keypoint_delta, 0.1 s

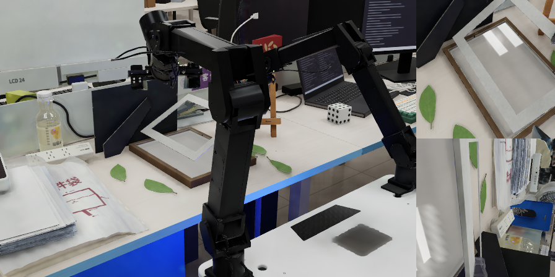R 34 488 1374, -74 42 -53, -35 -91 -24, 2. L -103 354 1171, -8 64 76, 99 0 10, 88. Camera 627, 0 39 92, 100 0 0

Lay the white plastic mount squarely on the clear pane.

R496508498501496496505504498 L500500500500500500500500500
